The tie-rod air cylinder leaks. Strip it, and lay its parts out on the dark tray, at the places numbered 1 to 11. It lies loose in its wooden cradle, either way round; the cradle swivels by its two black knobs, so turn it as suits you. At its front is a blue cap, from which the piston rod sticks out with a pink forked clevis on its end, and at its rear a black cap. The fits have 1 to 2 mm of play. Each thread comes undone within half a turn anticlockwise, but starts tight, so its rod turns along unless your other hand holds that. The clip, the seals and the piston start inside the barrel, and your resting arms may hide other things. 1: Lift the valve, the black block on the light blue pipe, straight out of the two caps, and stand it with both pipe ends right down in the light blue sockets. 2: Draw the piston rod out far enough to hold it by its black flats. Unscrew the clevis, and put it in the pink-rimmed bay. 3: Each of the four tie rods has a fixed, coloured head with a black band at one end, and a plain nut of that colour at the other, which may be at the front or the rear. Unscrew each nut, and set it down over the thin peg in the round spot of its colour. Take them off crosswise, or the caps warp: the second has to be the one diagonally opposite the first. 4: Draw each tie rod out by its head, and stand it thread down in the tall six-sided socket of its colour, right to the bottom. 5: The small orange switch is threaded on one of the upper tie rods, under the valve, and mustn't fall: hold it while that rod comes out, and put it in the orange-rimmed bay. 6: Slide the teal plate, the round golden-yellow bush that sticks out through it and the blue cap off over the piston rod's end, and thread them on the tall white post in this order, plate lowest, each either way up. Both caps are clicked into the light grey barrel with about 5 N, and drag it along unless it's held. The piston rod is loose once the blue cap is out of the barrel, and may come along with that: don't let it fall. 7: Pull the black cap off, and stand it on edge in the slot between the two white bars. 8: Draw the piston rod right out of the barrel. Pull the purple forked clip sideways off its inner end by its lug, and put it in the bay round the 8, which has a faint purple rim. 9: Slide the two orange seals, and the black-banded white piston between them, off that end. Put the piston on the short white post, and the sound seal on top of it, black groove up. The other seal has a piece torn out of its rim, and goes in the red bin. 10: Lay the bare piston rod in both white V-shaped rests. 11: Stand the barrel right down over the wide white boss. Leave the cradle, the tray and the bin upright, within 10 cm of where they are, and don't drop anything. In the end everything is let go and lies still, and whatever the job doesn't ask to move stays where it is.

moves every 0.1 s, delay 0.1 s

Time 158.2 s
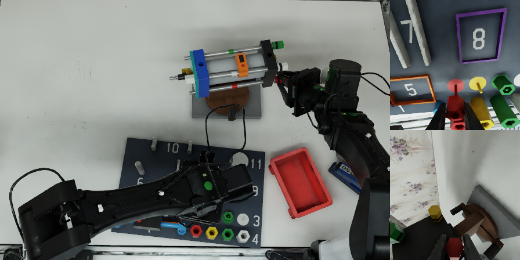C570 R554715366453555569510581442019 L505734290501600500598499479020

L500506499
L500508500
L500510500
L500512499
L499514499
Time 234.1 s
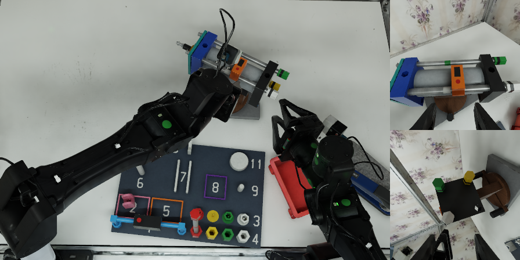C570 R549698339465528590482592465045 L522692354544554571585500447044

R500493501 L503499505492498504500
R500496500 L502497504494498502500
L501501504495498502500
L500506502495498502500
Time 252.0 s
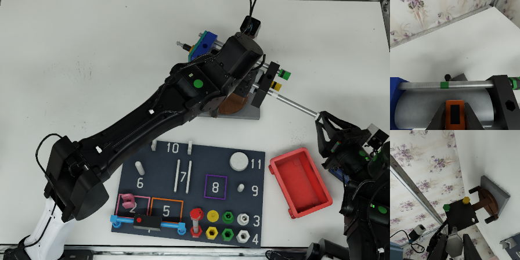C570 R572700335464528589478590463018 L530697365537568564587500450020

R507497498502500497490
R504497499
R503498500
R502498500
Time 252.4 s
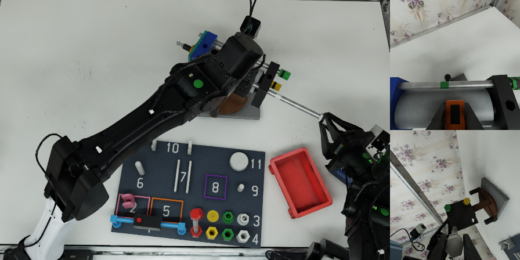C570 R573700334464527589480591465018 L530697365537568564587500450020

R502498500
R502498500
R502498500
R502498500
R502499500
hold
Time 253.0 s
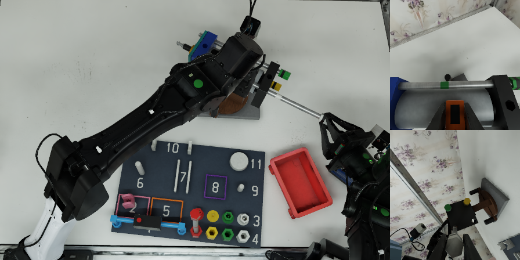C570 R573699334464527590480592465018 L530697365537568564587500450020

hold
R503499499
R506499498
R509499496
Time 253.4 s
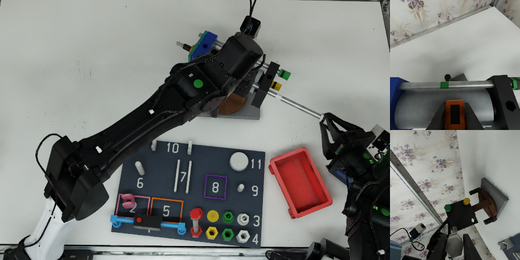C570 R574699334464527589481592465018 L530697365537568564587500450020

R509499496
R500500500500500500490
R500500500
hold
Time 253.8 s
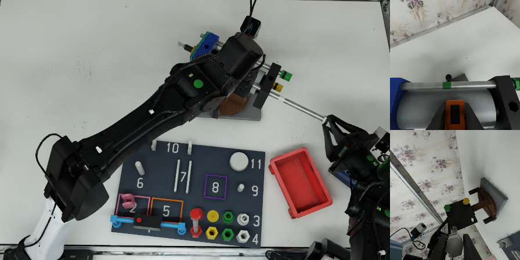C570 R575700332464527589480591464018 L530697365537568564587499450020

hold
R501500499
R503499498500501500490
R504499497497501501490
R505499497494501503490
R500500500500500500490
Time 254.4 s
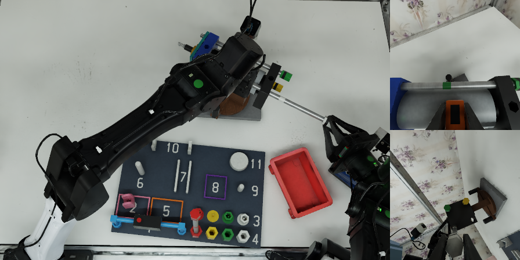C570 R575700332464528589480591463018 L530697365537568564587499450020

R500500500500500500490
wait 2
R500499501503500499490
R500499501504501498490
R503499500505501498490
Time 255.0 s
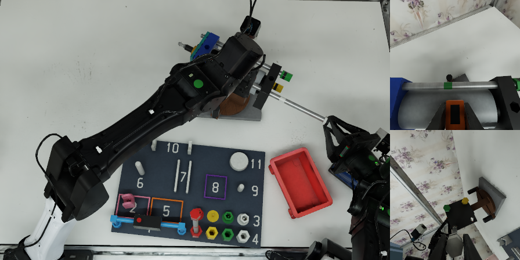C570 R575699332464529588479590462018 L530697365537568564587500450020

R505499498504501498490
R506499498503500499490
R507499498500501500490
R507500498496501502490
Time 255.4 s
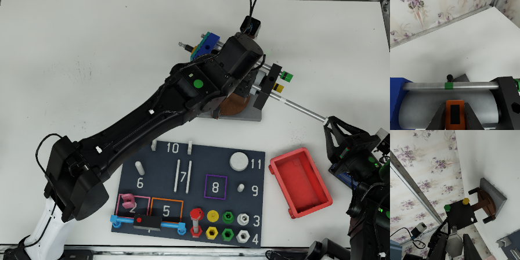C570 R576699331464527589481591464018 L530697365537568564587500450020

R507500498493501504490
R506499498491501505490
R506500498490501505490
R506500498490501506490
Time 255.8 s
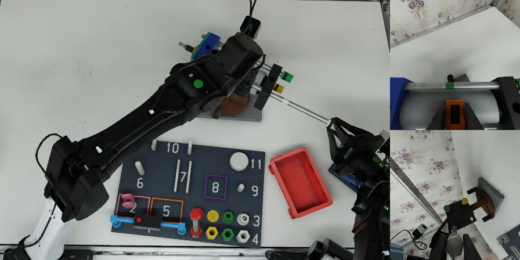C570 R577699331463531588478589459018 L530697365537568564587500450020

R506500498495501503490
R507500497501501500490
R506499498505501497490
R506499498508501496490
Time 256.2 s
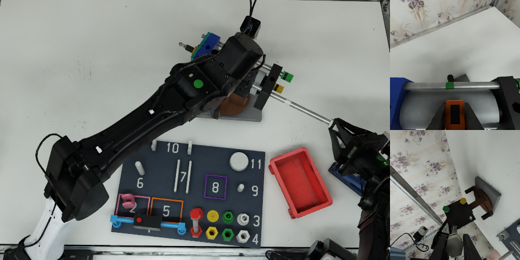C570 R578700330462534586476586456018 L530697365537568564587500450020

R507499498510501495490
R508499498511501494490
R507498499506501497490
R505498500500500500490
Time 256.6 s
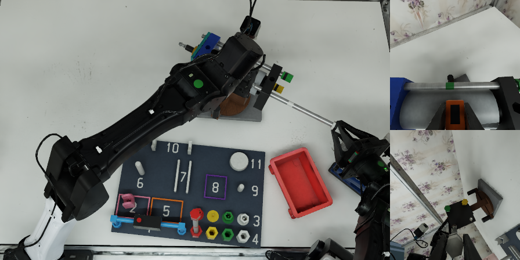C570 R580700329464528589479590463018 L530697365537568564587500450020

R505499500495500502490
R506499499492501504490
R507500498490501504490
R508500497490501505490
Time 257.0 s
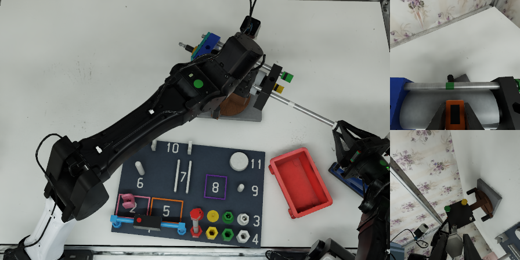C570 R580700329463530588478589460018 L530697365537568564587500450020

R508500497495501503490
R508500497500502500490
R508499497505502497490
R507499498507502496490
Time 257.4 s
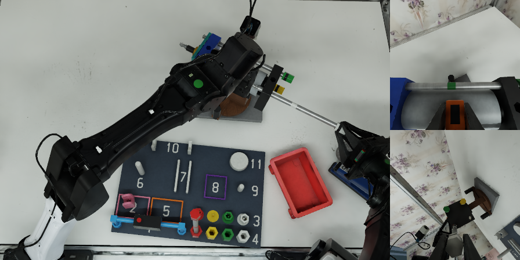C570 R581699328462533586476586456018 L530697365537568564587500450020

R506500499507501496490
R507500499507501496490
R507499500507501496490
R506499500507501496490
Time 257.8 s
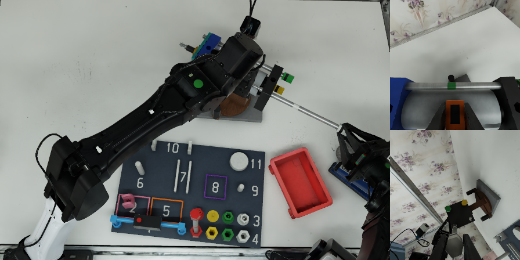C570 R582699328463530588478589461018 L530697365537568564587500450020

R508499499506501497490
R509499498504501497490
R511500497503501498490
R507501498
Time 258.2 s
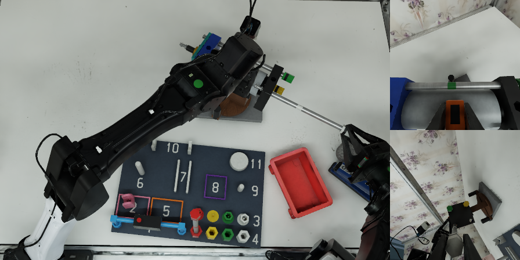C570 R584699327464526590481592465018 L530697365537568564587500450020

R505501499
R505500499
R505500500
R505500500
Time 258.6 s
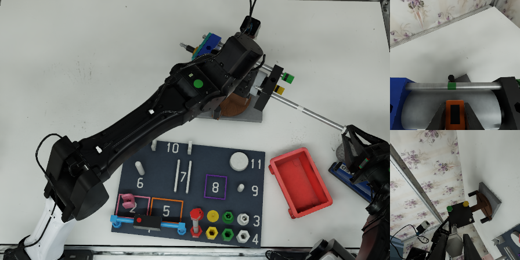C570 R584699327464526590482592466018 L530697365537568564587500450020

R505500500
R505500500
R505500500
R502500498
R500500496500503501490
R500500496
R503501496497503502490
R507502497494502504490
R508502497491502506490
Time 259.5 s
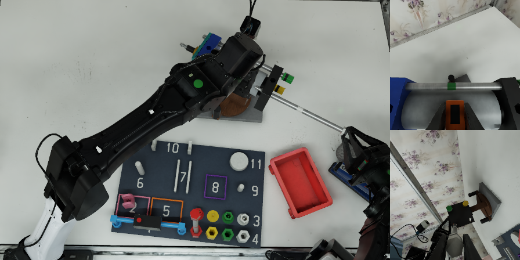C570 R584699326465526590482592466018 L530697365537568564587500450020

R509500497490502505490
R509499496490502505490
R506501497489501506490
R507501496494502503490
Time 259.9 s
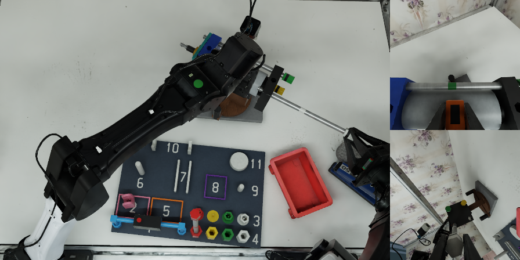C570 R585699325464531588477589459018 L530697365537568564587499450020

R506501496498501501490
R505502497502501499490
R506501498506501497490
R507501497508501496490
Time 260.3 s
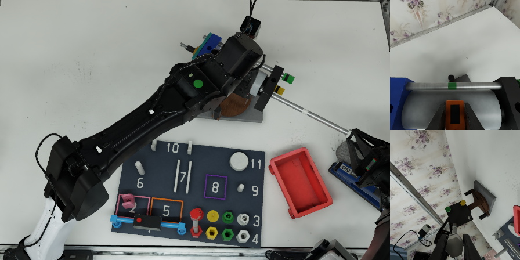C570 R587699324463533587476587457018 L530697365537568564587499450020

R508500497510501495490
R509499498506502495490
R510498499502502497490
R509499499498502500490
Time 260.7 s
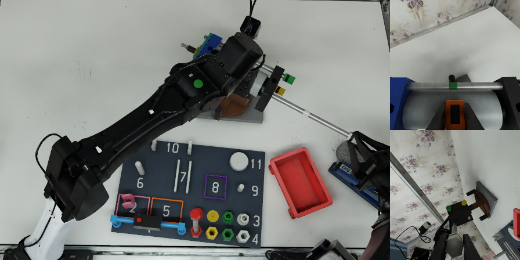C570 R587699323464528589478590463018 L530697365537568563587499450020

R507500499493501503490
R506501499490501505490
R506501498489501506490
R506502497492501504490
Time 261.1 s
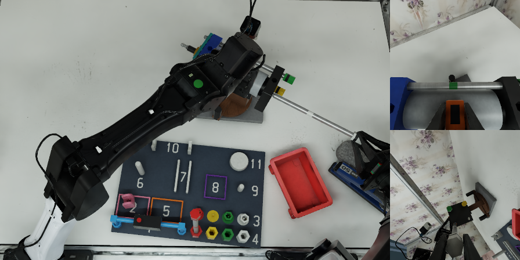C570 R589699323464531588478589460018 L530697365537568563587499450020

R506503497497502502490
R505503497501502500490
R505502498505501498490
R505503498506501498490
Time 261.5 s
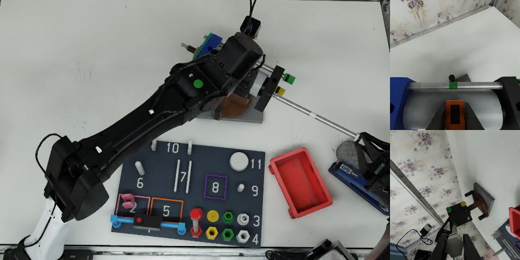C570 R591699322464533588477588458018 L530697365537568563587499450020

R503502499506500498490
R502501499506500498490
R502500499506500498490
R504501498505500499490
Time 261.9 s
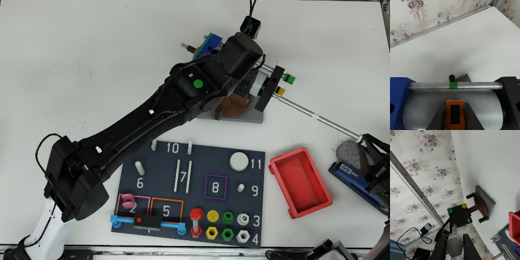C570 R592699321466529590480591463018 L530697365537568564587500450020

R506501497503499500490
R506501497
R501500498501498502490
R495496499502497503490
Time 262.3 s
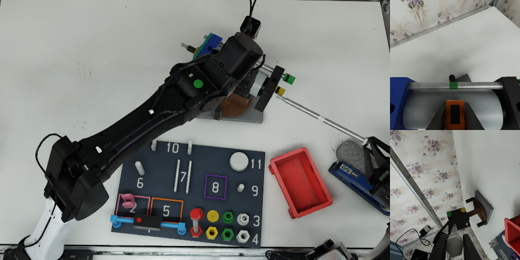C570 R595700320470528591482592465018 L530697365537568564587500450020

R494494499502497503490
R494494499502497504490
R494494499502497504490
R494494500502497504490
